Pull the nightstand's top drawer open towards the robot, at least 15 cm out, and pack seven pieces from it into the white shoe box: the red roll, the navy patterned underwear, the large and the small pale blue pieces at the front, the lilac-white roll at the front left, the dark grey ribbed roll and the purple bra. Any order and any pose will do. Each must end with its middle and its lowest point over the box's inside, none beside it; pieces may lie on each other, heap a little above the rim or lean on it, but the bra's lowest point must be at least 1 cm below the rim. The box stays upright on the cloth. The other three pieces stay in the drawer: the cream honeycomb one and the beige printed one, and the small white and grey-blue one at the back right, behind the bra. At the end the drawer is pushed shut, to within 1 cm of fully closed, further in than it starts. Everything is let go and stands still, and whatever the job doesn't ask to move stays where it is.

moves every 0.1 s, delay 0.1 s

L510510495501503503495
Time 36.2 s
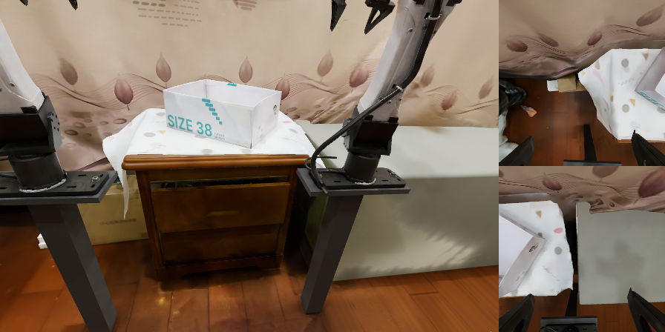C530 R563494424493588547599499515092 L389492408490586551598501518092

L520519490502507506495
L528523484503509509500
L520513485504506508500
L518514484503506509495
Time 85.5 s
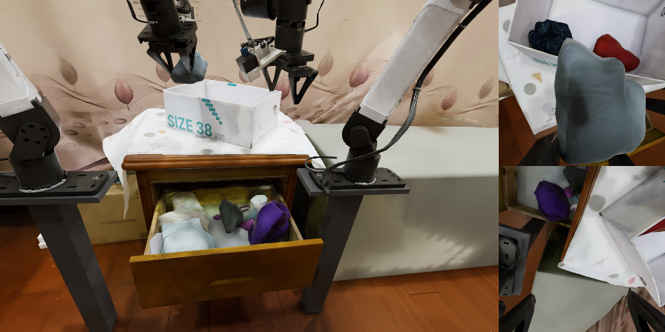C530 R520533382507599513444493583090 L464520392512587548598496483042

R507530480502497485500 L510496530500508501500
R504535478502496484500 L513496535500508501500
R503542473501494481500 L514494544501507500500
R504533482501497484500 L512498532501506501500
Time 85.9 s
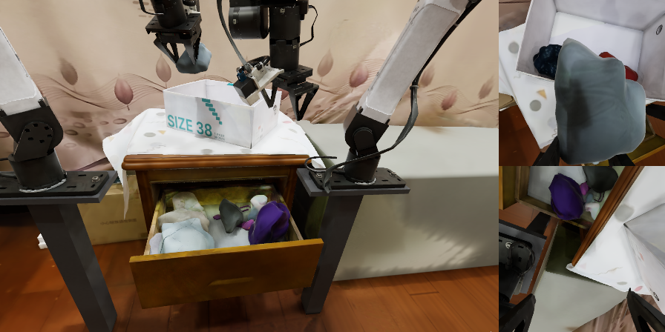C530 R519539375515598514439498579090 L465517400513586549598497479042

R502534484502497484500 L513501533501507501500
R499538483501496484500 L516501537501507500500
R498545478501493481500 L517502546501506500500
R504535484501495484500 L513505533500506500500
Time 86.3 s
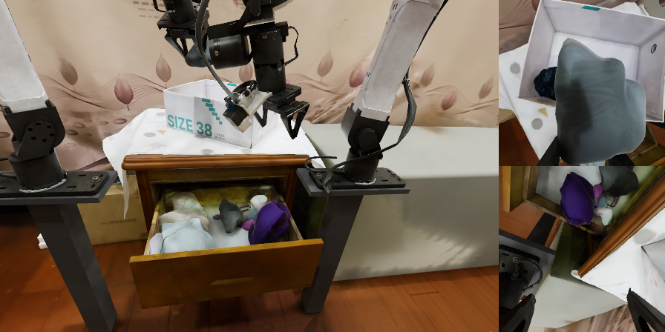C530 R515550368528595515435507575090 L469515413515584552597498475042

R502535486501495484500 L515506534500506500500
R498538487500495484500 L517505538500506500500
R493545484499494481500 L520507546501506500500
R494532488499495486500 L515510534500506500500
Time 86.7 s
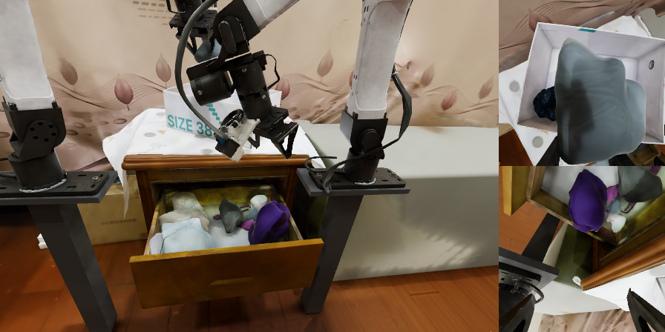C530 R513559365538591516433516573090 L472514421516583553596499472042

R491531490499495488500 L516511533500506500500
R487534491498494487500 L518510538500506499500
R485540490497493484500 L520512544500505499500
R492534491498493486500 L515515535499505500500
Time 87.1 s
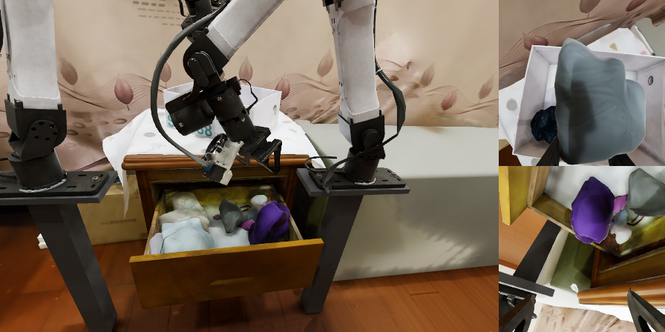C530 R507568362548586515433525570090 L477514432518582554595500469042

R494529494497493488500 L514515529499505500500
R496526496497493489500 L513512527500505500500
R498525497497493488500 L512512526500504500500
R502523498497493488500 L510515523499503500500
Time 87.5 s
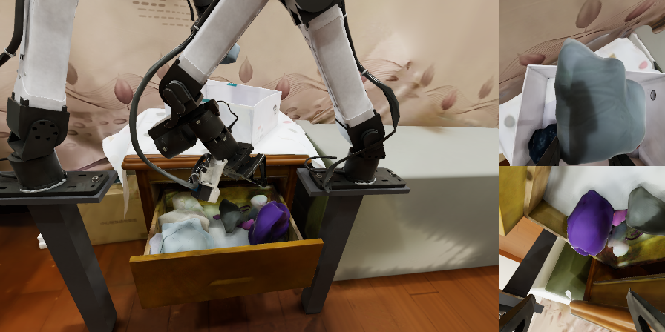C530 R502576361554583515434532568090 L481515440519582555594501466042

R503520498498494489500 L508516520498503500500
R504518498498494490500 L507515518498503500500
R506517498498495490500 L506515516498503500500
R507516498498495490500 L505515514497503500500
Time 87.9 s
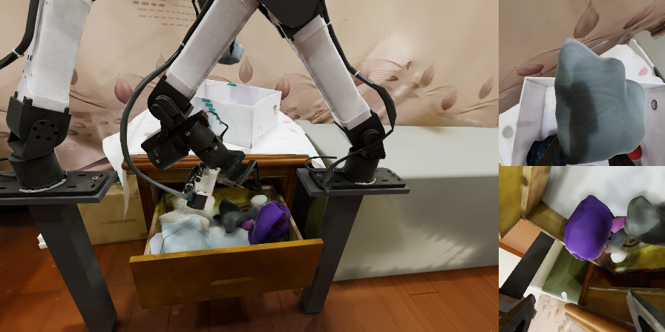C530 R499580361558580514434537565090 L484516445520581556594502465042

R507516498498495490500 L505516514497502500500
R507516498498495491500 L505516515497502500500
R508515498499495491500 L504517512497502501500
R510512498499496492500 L502516509497502501500
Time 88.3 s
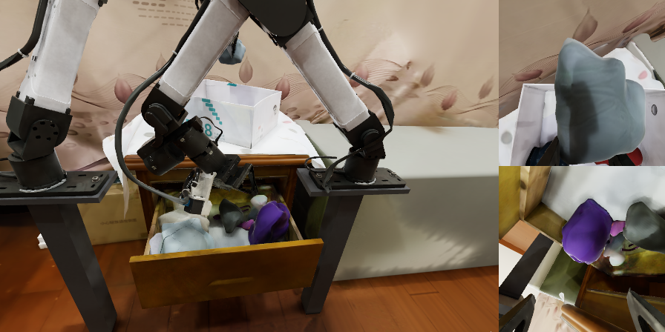C530 R497582360560578514434539564090 L485516447520581556593501464042

R511510499499496493500 L501515507497502500500
R511509499499496493500 L501514507497502500500
R511509499499496493500 L501514507497502500500
R511510498499496493500 L501514507497501500500
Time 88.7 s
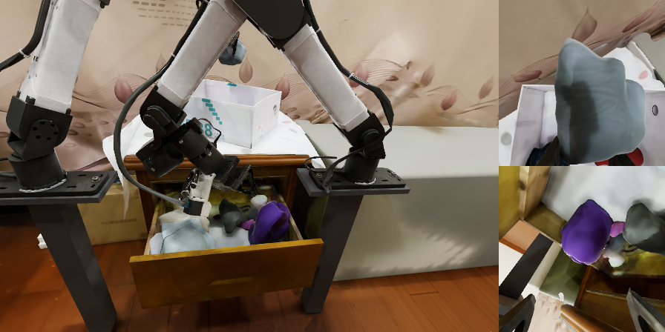C530 R497583360562578514434540564090 L485517447520581555593502464042

R510508499500496494500 L500513506
R507504499500497496500 L501508503
R505501500 L501502502
R504501501 L501499501
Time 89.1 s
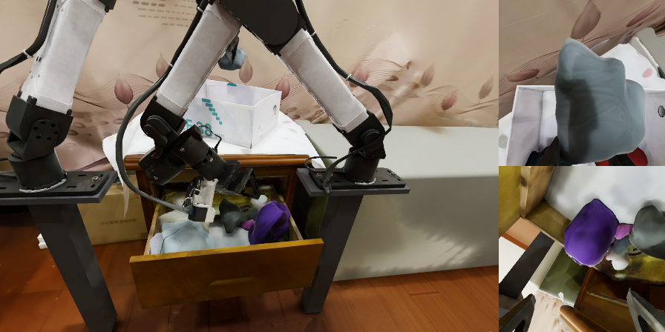C530 R499585360564575515435543562090 L485521449520583553593501463042

R504501501
R504501500
R503500500
R503500501
R502500501
hold
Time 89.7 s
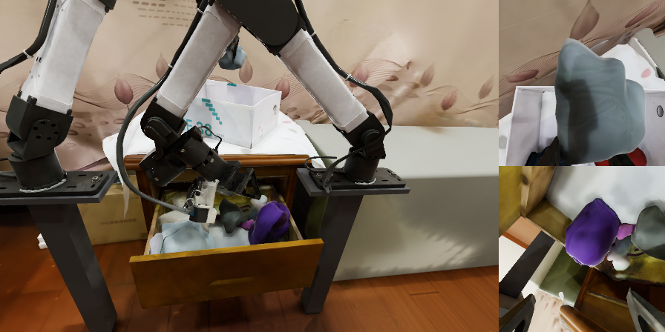C530 R500585360565575515435544561090 L485520449520583553593501463042

hold
hold
R510510507500499501500 L499511501
R519520513499498503500 L497522501500501500500
R524524517498496503500 L493534497
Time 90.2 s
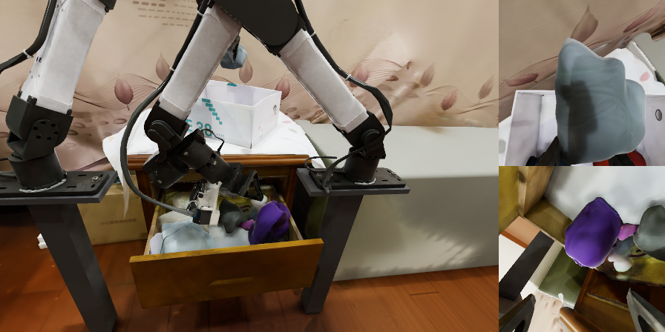C530 R502588360565575516434544561090 L486521450522581554593500463042

R523522519497497504500 L490535494498502502500
R521521519497497505500 L491528494
R517517516498497505500 L492520492
R513513507498497504500 L493518492501502500500
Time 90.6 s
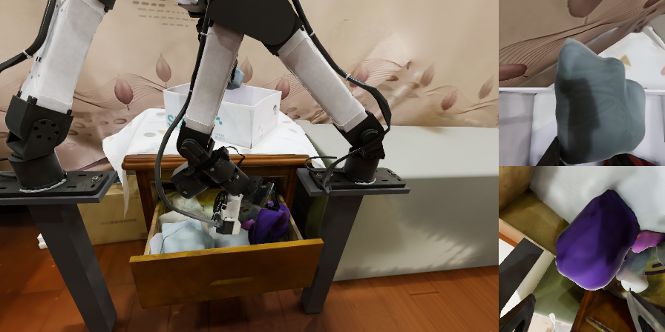C530 R513598365563576516431544558090 L484538451520583552593501462042

R509513499499498504500 L494521493
R504509496499499503500 L493520492
R502511499 L493533490498501502500
R501516500 L493546490496501503500
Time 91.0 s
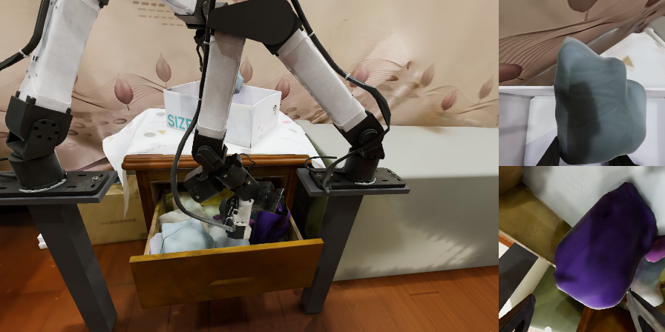C530 R517602366561578517429543556090 L484542452523579557592500461042

R502514501 L492543489495501504500
R502511505 L491543487494501504500
R499510508 L491548487493501505500
R498509510 L491547486492501505500
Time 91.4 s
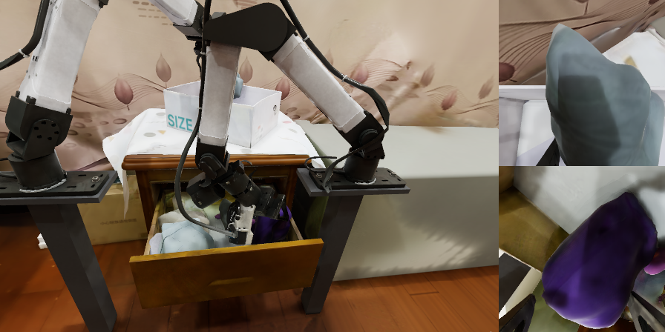C530 R519607366561578518429543555090 L485547452525577559592500461042

R498507512 L490544486492501506500
R496505510 L491540486492500506500
R495504508 L491536487492500505500
R495503506 L491533487493500505500
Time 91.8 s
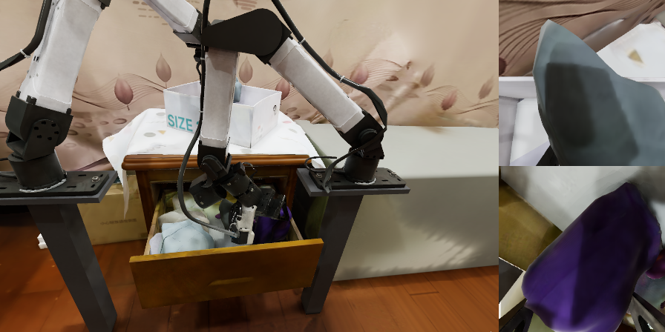C530 R520608368561577517429544555090 L484551452525578558592500461042

R494503505500501503500 L492531487493500505500
R494502505500501503495 L491530487493500505517
R495502504500502503495 L492529488493500505517
R495502504500502502490 L492526488494500504509
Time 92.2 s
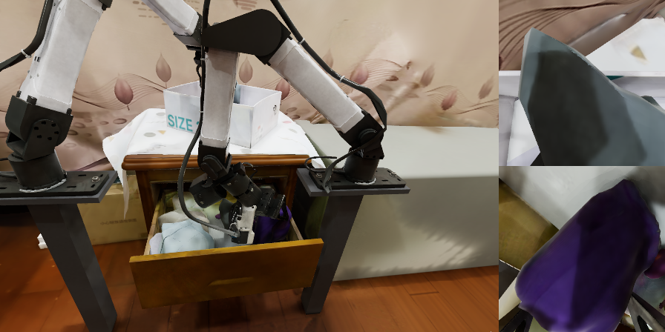C530 R519608369561577518429544555088 L484554451523579557592501461053

R495501503500502502490 L495511493497500502500
R496501502500501502490 L498499497
R495501502500500502490 L500496500
R496501501500500502490 L500496500
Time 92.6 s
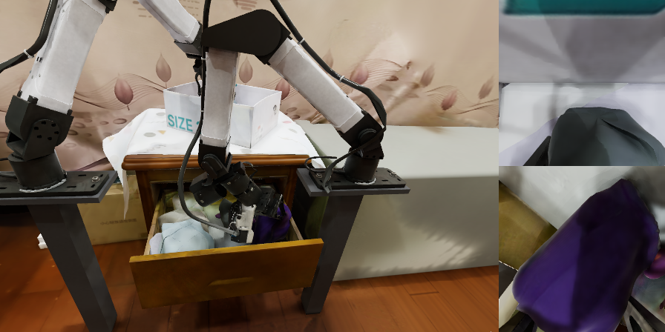C530 R519608369561578517429543556074 L482560449521582553592502461058

R496500501500500501490 L500496500
R496500501500500501495 L500496500
R496500500500500501495 L500496500
R490494498500500501495 L499486498
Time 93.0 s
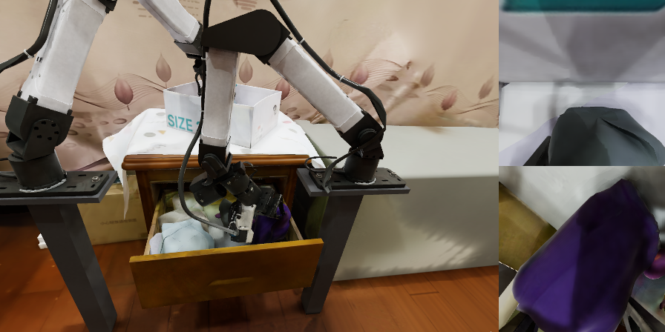C530 R519609369561578517429543555074 L482560449521582553592502461058

R483488496500500501505 L498477495
R473474492 L500458499
R466462487 L504440504504500497500
R460448481501501504500 L508427511506500496500
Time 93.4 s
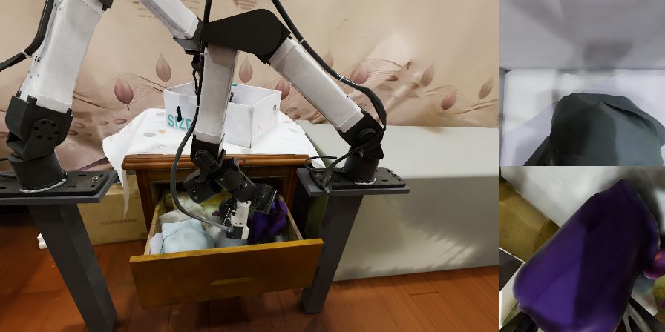C530 R515604369563576517430546555074 L480558445517586548592503461058

R458441477501501506500 L509422513507500495500
R461437474500502506500 L509423512507500495500
R463437473500503506500 L507426511506500496500
R475458479500503505500 L506445510506500496500
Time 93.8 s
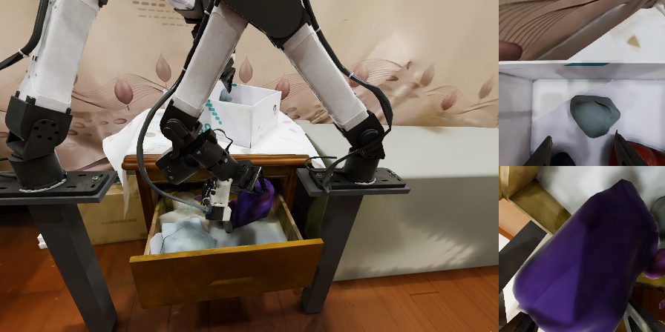C530 R502582364563575519429546554074 L481536447517586548592503461058

R485479485500503505500 L506466510506500496500
R496491490500503503500 L503487505503500498500
R500492492 L502490503
R499492492 L503490504503500498500
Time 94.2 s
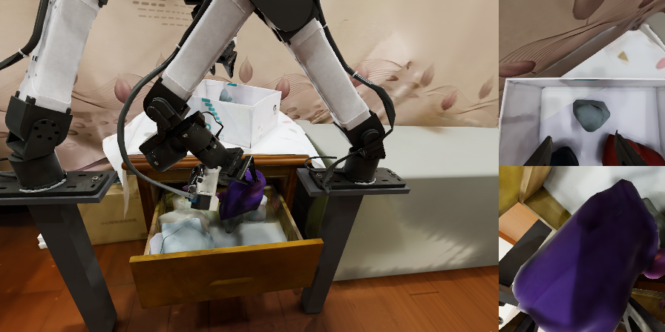C530 R499579362560578518428543555074 L482530448519584551592503461058

R499492492 L503490504503500498500
R499493493 L502490504502500498500
R498495495 L502491503
R499497498 L501495502
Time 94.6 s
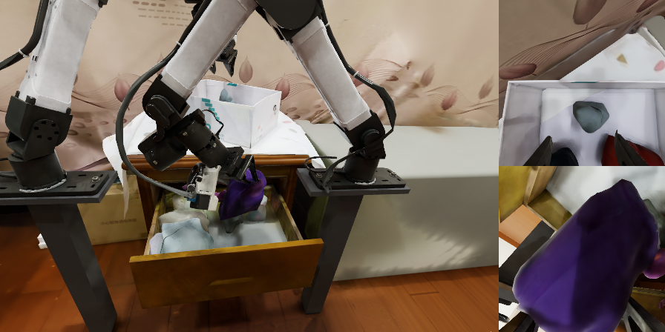C530 R499577361560578517428542556074 L482528449520583553592502461058

hold
hold
hold
R503492491499498506500 L489498490
R505484482499496513500 L477496481500501500500
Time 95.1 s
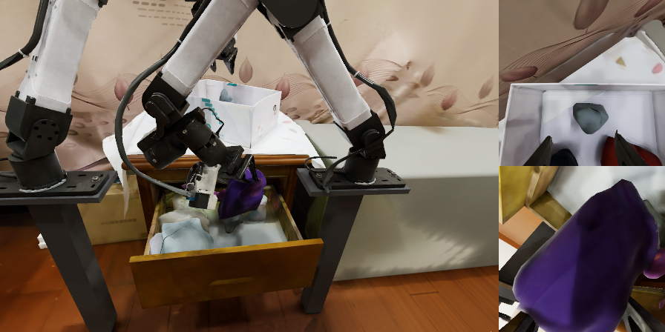C530 R499577360559579517428541556073 L482528449521583552592502461058

R508483481499496513500 L475495479
R511480482500497513500 L474490478
R514481485500498512500 L473493474
R513484488501498510500 L477498476499502500500
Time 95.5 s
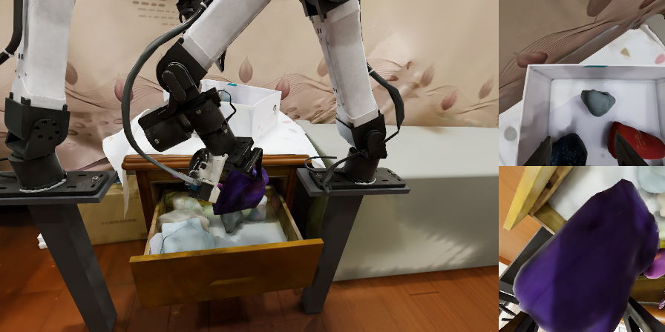C530 R500568353541589520418527551073 L472525442521583552592502461058

R510480490501498511500 L476498475500502500506
R512478493501498512500 L475500472499502500506
R511481496501498510500 L478501475
R509478501502498510500 L479499474
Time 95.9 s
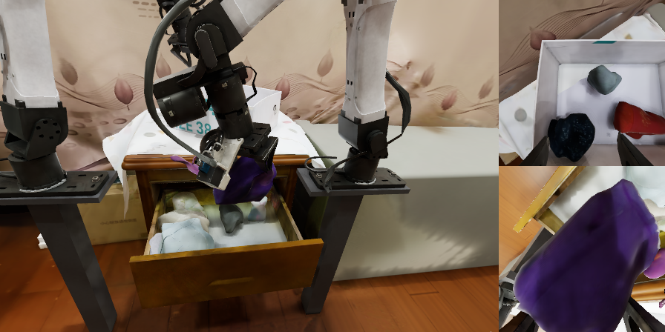C530 R502558349525595519413513548073 L464523434522582552592501461064

R511477505503498509500 L477502469
R511481507504498507500 L480504472
R509479510504498508500 L479503470498502501500
R509478514505497508500 L478506466497502501500
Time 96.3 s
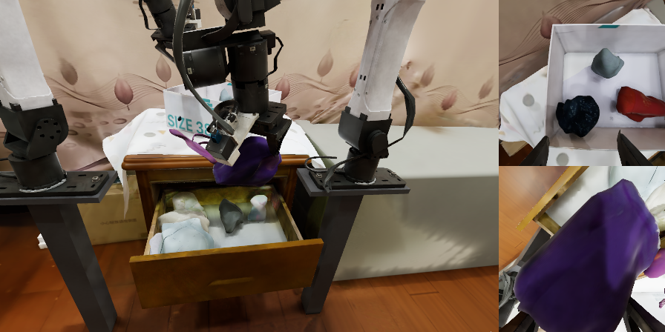C530 R504550348514597519411504546073 L458521427522582553592501460064

R508482514505497507500 L481508469496501501500
R506480517505497507500 L483507467496501501505
R506480521506496506500 L483510463496501501505
R505483520505496505500 L484512467496501502500
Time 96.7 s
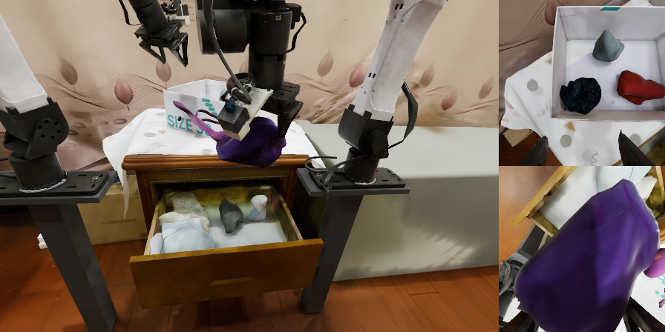C530 R506541351503598521411493545073 L451520417523583552592500460067

R502481524505496505500 L486511466496500501500
R501479527506496505500 L486514463495500502500
R498480524506496505500 L488515466495500502500
R495477526505496506500 L492515465496499501500
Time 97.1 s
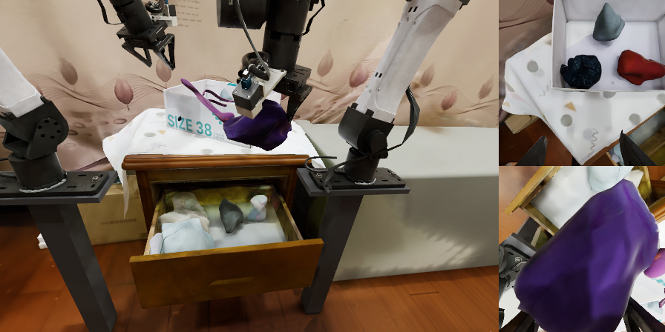C530 R509533357495597523411485542073 L445521405522584550591500459068

R495475529505496506500 L494519461495499502500
R496479527505496504500 L495520464495498502500
R496478528506496504500 L497520466496497502506
R496478531506496503500 L497524464495496503506
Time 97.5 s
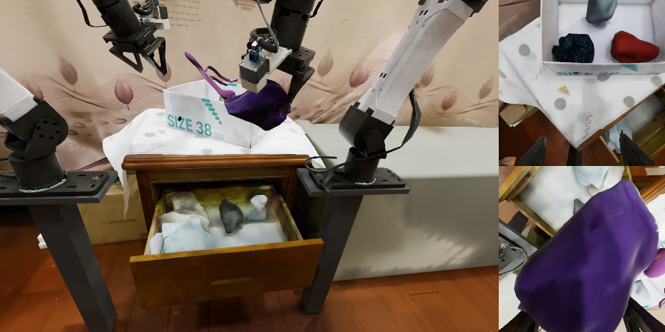C530 R509526364488596525412478541073 L445523394524585548591498458071

R496481528505496503500 L496523468495496504500
R496481530505495502500 L497524469495494504500
R496481533505496502500 L499528467495494504500
R496483529505496501500 L498527472496493504500
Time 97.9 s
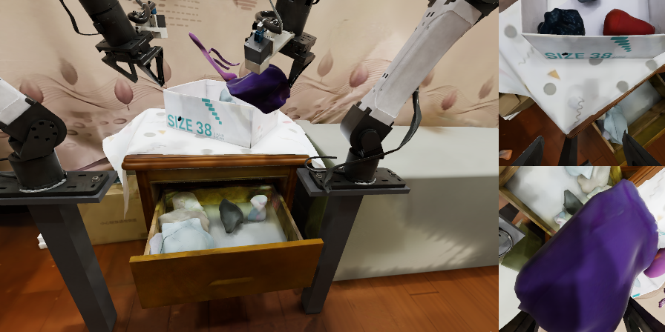C530 R510519373484595528413473541073 L446529382523587544590498457074

R496484529504495501500 L499527473496492504500
R495483532504495500500 L500530472496492505500
R494486529503496500500 L499528475496492505500
R492488530503495499500 L499529477497491505505
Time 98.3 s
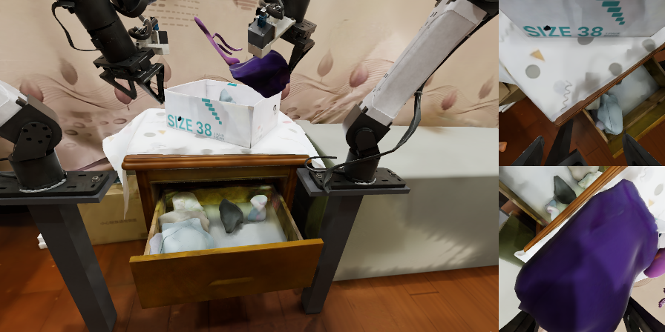C530 R511513382481593531413470539073 L448536372521589540590497457074

R492490534503496498500 L501531476497491504505
R491492531503496498500 L500530479498491504500
R491493533503496498500 L502531480498490504500
R492493536502496497500 L506533480498490504500
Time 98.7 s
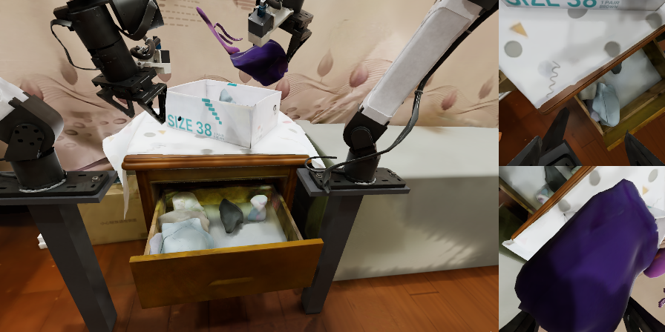C530 R510510390482593533413469538073 L451543364519591537592498460078

R492494533502497497500 L504530483498491504500
R492496534502497496500 L503532483498491505500
R491497537503497496500 L505535481498491505500
R492498535503498496500 L503531484499492505500
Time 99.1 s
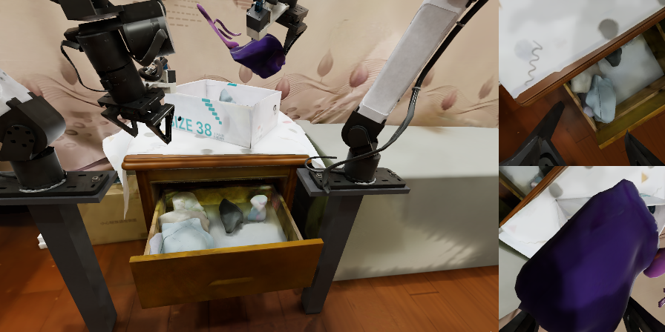C530 R510508399484593534412471538073 L454550357515593533593498463078

R493500536503498495500 L502533484499492505500
R493500540503499494500 L504536483499492505500
R494501537502499494500 L501533485499493505500
R494504539503499493500 L499535484498492506500
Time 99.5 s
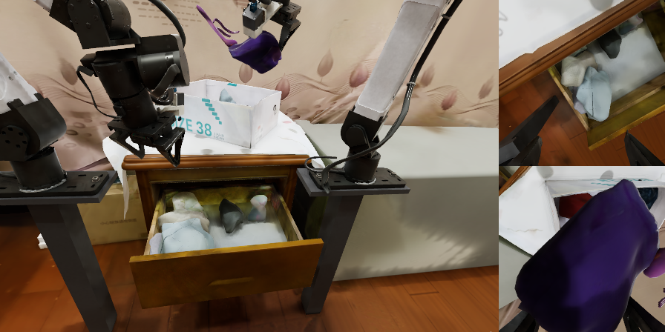C530 R508507410488593536411474537073 L459561351510595531595500467078

R494505542503500492500 L502537482497493505500
R495505538503500493500 L499534484497494506500
R497508540504501491500 L497535483497494507500
R498507539504502491500 L499534483497494506500
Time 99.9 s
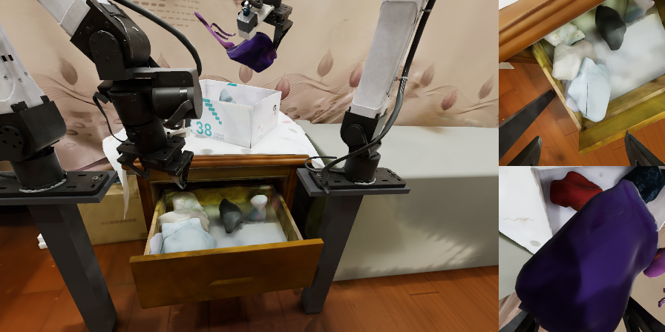C530 R506507418492593536410478537073 L462569346507596528596501471078

R498508540504502491500 L498534484497494506500
R500508531503502492500 L495523489498495505500
R502508527503501492500 L496519491498496504500
R502507525503501493500 L499518491498497503500
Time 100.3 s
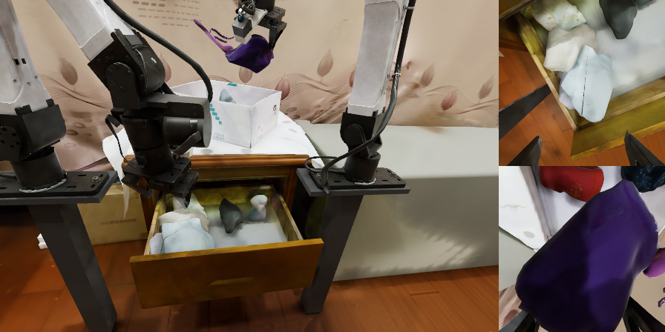C530 R504508426498592538409482538073 L464578342502597525597504476078

R502508526503502492500 L499519491499497504500
R502509524503502492500 L499516492499498503500
R503509522502502493500 L500513493499498502500
R504508520502502493500 L500512494
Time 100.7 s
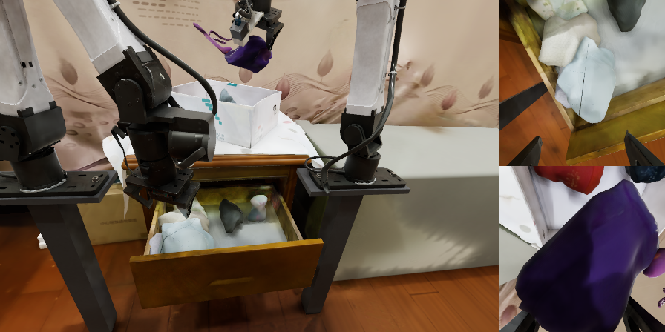C530 R504509430501592540409485539073 L465582340500597523597506478078

R504508520502502494500 L500512494500498503500
R503508520502501493500 L499512494500498503500
R503509520501501493500 L500511494
R504508518501501494500 L498509495
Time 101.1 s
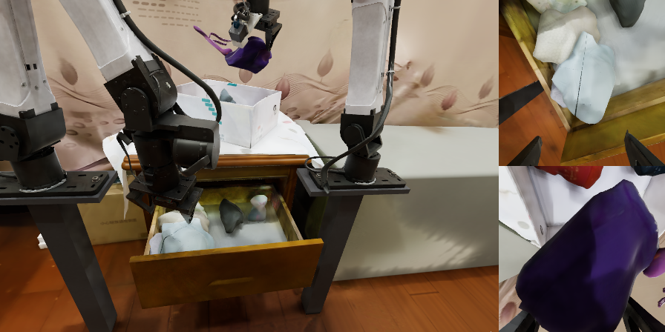C530 R503510432504591541409486539073 L466585339498598522598507479078

R505508515501501495500 L497507497
R505506513501501496500 L497505498
R504506512501501496500 L496505498
R504506512501501496500 L496505498
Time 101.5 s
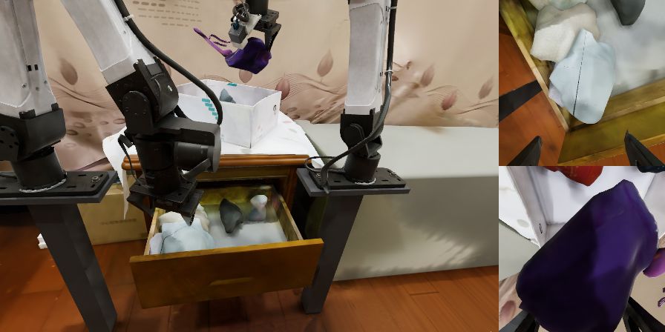C530 R503510433505591540409487539073 L466585339498598521598506479078

R504506512501501496500 L496505498
R503506510501501496500 L497504499
R501503507 L498503500
R500500504 L498502501
